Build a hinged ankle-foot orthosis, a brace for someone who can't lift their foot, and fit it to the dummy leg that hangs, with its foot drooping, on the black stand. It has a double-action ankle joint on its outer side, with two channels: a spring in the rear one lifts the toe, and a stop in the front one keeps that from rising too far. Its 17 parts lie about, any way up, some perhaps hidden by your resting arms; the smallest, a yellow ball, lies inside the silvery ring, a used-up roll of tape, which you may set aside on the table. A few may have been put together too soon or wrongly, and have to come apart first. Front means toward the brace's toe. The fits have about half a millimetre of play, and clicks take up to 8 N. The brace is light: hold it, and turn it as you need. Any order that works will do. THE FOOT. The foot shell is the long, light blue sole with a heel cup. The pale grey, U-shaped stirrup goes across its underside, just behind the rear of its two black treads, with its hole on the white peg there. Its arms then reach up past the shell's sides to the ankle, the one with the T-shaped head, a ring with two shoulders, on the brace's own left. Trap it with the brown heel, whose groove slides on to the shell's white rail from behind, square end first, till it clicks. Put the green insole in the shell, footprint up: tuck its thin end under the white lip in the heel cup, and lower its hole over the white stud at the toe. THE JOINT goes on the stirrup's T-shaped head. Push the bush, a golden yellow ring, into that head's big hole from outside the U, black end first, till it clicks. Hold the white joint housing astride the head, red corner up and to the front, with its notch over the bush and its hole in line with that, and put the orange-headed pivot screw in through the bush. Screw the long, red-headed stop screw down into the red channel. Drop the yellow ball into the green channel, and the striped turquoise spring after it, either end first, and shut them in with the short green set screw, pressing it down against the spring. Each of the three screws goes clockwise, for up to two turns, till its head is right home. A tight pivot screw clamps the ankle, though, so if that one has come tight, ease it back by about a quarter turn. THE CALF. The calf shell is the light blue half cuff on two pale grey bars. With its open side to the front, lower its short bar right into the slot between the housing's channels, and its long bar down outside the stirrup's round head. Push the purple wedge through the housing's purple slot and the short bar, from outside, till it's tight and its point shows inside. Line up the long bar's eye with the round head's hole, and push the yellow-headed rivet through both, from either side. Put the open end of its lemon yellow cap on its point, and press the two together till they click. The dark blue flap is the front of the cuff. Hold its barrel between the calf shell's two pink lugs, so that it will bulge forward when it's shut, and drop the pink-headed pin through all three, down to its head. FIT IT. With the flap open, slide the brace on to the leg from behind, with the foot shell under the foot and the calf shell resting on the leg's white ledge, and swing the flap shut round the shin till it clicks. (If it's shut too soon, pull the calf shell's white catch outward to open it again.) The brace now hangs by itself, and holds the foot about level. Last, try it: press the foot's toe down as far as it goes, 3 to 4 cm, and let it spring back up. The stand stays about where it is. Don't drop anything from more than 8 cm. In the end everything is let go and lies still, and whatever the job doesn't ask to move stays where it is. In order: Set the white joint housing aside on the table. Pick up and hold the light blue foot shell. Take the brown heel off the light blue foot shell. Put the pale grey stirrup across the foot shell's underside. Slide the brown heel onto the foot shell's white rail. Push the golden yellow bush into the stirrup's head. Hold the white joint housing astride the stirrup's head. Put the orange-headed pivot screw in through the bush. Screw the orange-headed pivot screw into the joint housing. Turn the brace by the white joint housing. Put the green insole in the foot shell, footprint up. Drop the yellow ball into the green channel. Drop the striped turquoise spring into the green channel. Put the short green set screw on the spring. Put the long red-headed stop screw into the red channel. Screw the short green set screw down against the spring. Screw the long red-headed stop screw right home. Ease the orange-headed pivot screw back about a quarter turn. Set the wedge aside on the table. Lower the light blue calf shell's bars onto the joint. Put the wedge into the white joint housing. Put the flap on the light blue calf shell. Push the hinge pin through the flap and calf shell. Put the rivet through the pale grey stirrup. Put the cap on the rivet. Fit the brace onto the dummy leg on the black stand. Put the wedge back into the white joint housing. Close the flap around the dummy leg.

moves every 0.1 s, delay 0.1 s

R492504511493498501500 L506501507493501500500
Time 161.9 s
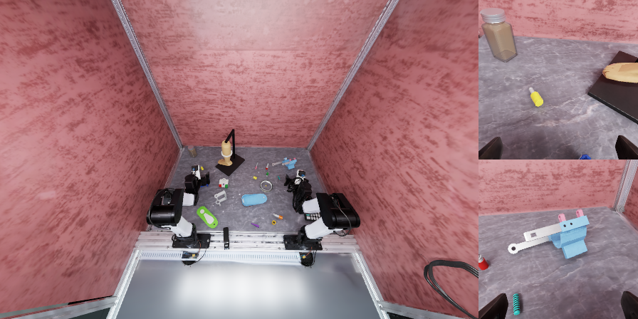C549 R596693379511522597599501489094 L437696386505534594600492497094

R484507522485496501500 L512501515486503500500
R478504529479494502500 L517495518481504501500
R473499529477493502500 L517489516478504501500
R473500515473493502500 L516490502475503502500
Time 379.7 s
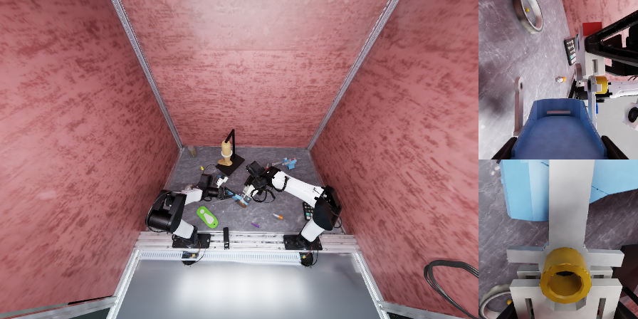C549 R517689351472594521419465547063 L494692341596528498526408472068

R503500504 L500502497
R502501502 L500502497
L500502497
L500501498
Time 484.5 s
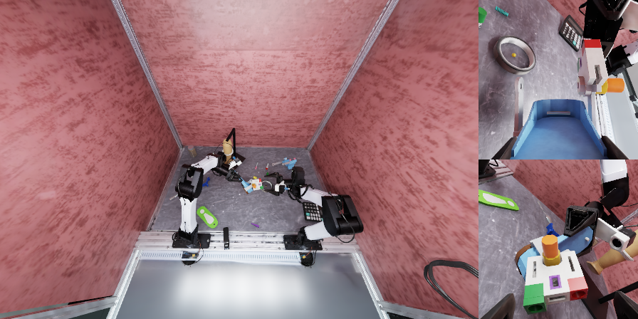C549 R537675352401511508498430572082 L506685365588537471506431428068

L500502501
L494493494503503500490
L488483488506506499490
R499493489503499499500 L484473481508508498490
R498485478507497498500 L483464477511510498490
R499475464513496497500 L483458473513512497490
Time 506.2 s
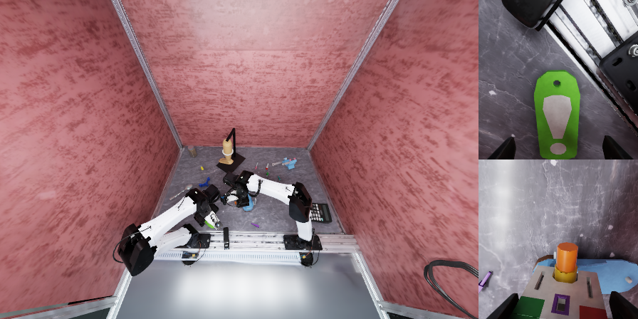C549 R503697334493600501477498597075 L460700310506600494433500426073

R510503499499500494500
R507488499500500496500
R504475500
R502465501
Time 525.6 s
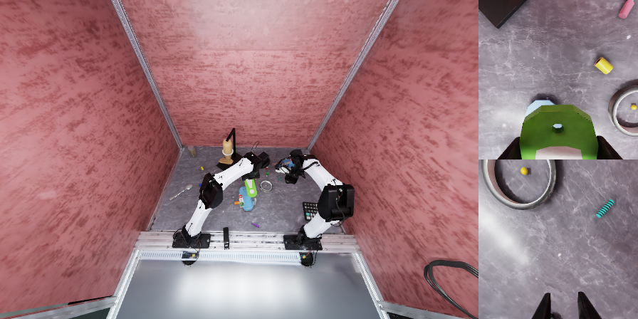C549 R580693365490599511557496582023 L515688372492595531598502520060

L482534518501502497490
L488526515501502497490
L491525512501502497490
L494524510502503496490
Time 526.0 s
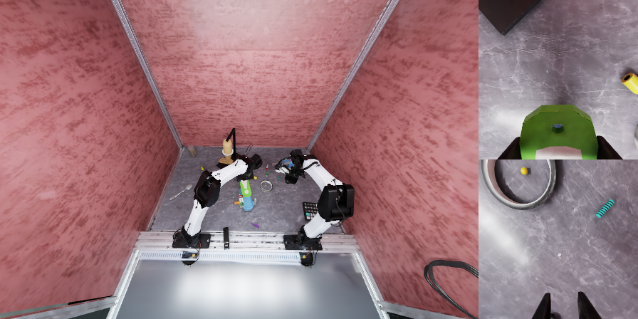C549 R580693365490599511557496582023 L508698375492595530598502521060

L498524501501503497490
L502523496501503498490
L507515491500503497490
L508510486498502497490
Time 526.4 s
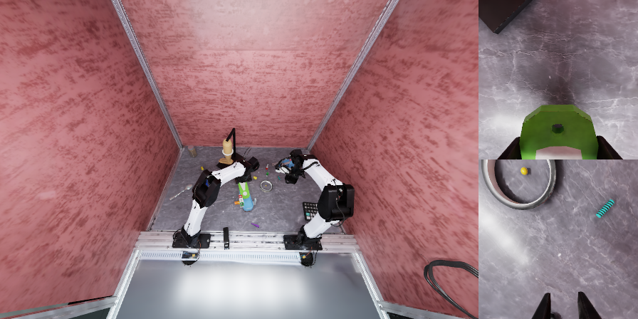C549 R580693365490599511557496582023 L506705375493595530598501520060

L509506481497502497490
L509508477496502498490
L507510476495501498490
L506511477494500498490
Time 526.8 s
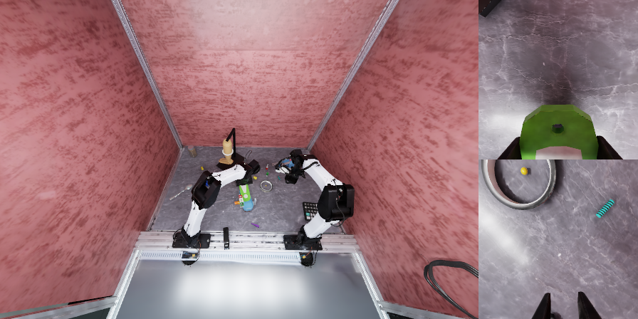C549 R580693365490599511557496582023 L509706370495596528599500517060

L504511479494499498490
L504510480494499498490
L504510480494499498490
L504509482494500498490
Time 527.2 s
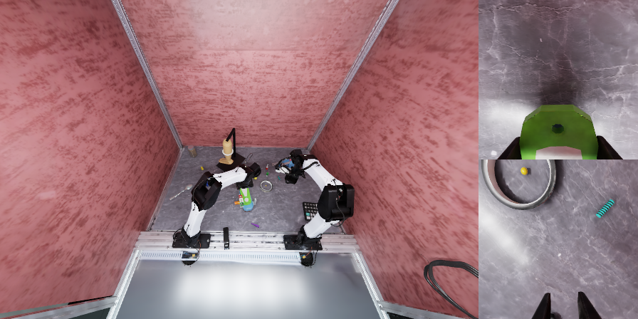C549 R580693365490599511557496582023 L510709365496597524598500518060

L503507485495500499490
L503506486496500499490
L503506485496500499490
L503506484496500499490
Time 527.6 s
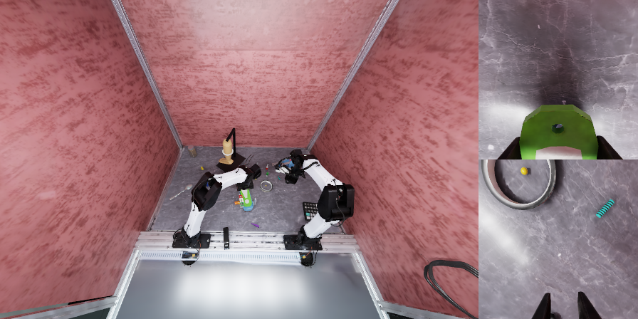C549 R580693365490599511557496582023 L510709363497597522598499518060

L503506484496500499490
L503506485496500499490
L502505486497499499490
L502505489497499499490
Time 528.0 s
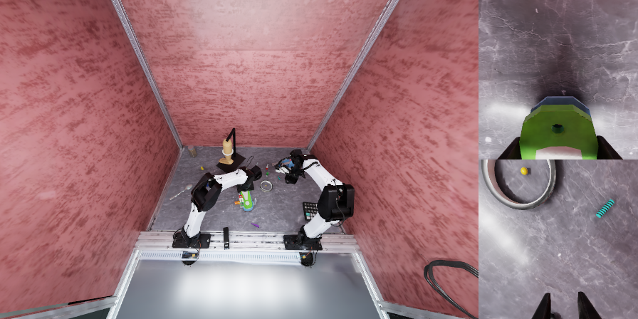C549 R580693365490599511557496582023 L511710360497598521598499517060

L501505491
L501505493
L501505493
L501505493
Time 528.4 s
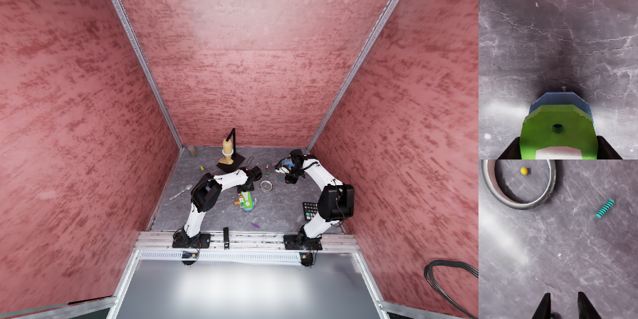C549 R580693365490599511557496582023 L511710359497598520598499518060

L501504494
L501504494
L501504495
L501503496
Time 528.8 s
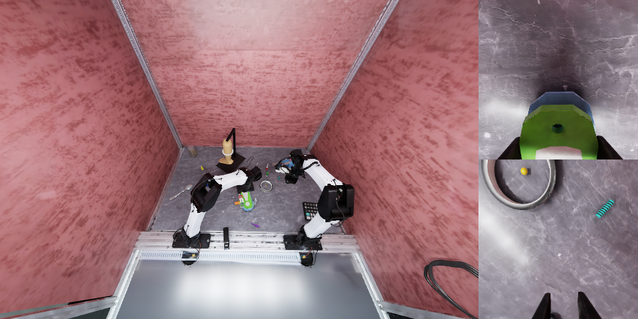C549 R580693365490599511557496582023 L510710359498598520598499519060

L501503496
L500503497
L499502499
L499502500
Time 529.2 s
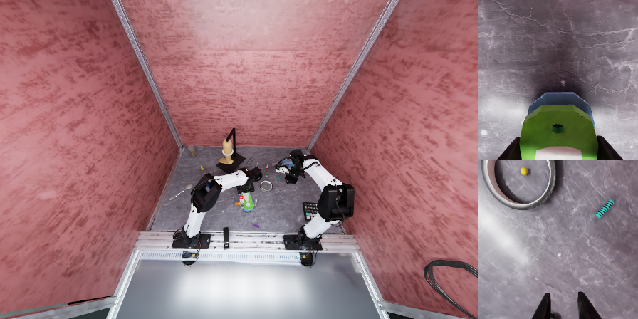C549 R580693365490599512557496582023 L511710358498598519598498518060

L499502501
L499502501
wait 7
L499500505501501501490
L498499510
L498499510502501501490
L501501509503502501490
L502501509504502502490
L502502506504502502490
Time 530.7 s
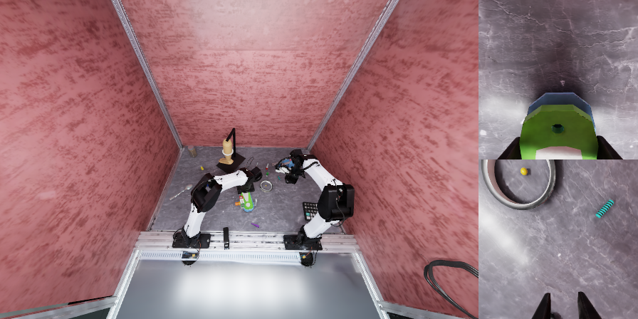C549 R580693365490599512557496582023 L511711358498598519598498518060

L501503504503502502490
L501503502503502502490
L501503500503502502490
L502504498503502502490
L502504495503502502490
L501503496502501502490
L501502496
L500500498
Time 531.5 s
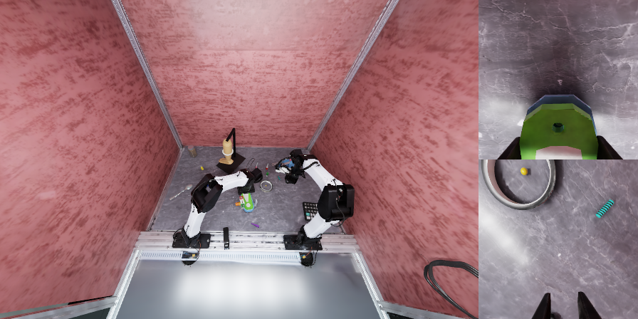C549 R580693365490599512557496582023 L512712357498598520599498517060

hold
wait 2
L499501500501500501508
L498503501
L498503499
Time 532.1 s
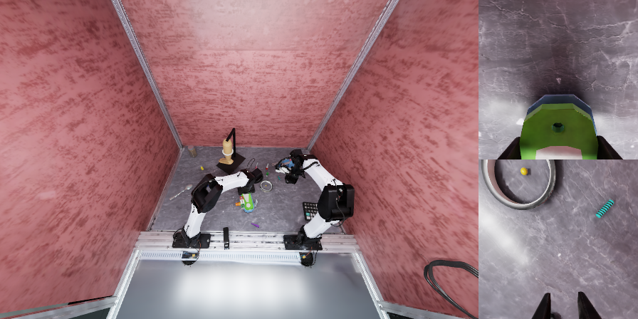C549 R580693365490599512557496582023 L512712357498598521599498516061

L500501497
L500500496
L500499496
L499498498
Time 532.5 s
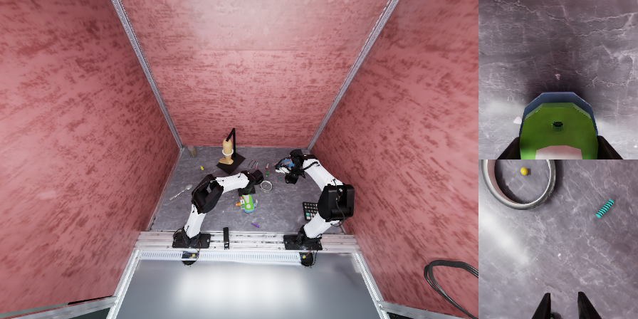C549 R580693365490599512557496582023 L513713356498598522599499516061

L498498499
L498498499
L499498499
L499498499
L499498498
L499498499
L498498499
L499498499
L499498499
L499498499
L499498499
L499498499
L499498499
L499498499
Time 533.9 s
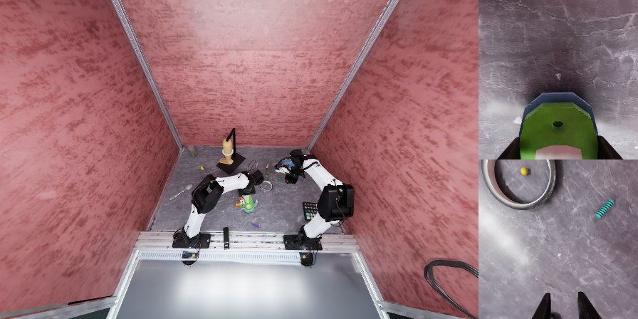C549 R580693365490599512557496582023 L512713356497598522599499517061

L499498500
L499498500
hold
hold
hold
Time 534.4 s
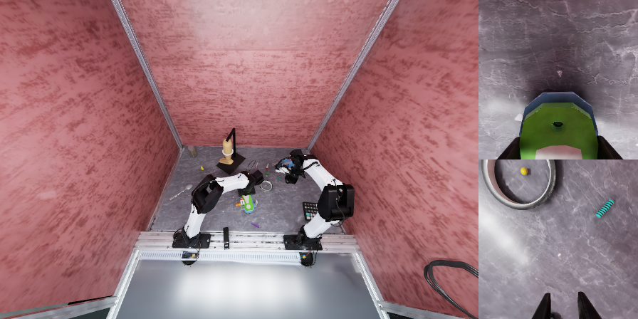C549 R580693365490599512557496582023 L512713355498598521599499516061

hold
L500499502
L500499501
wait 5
L500502502
L499504503498500500500
L499507503
L500509502496500500500
L500508502496500500500
L500508502497500500500
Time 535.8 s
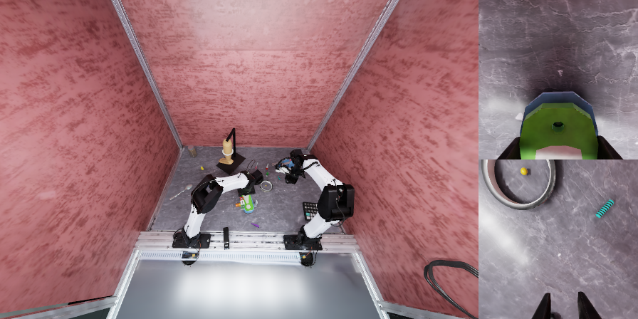C549 R580693365490599512557496582023 L512713355499598520599498517061

L500508502
L501508502
L501508502
L500508502
L500508502
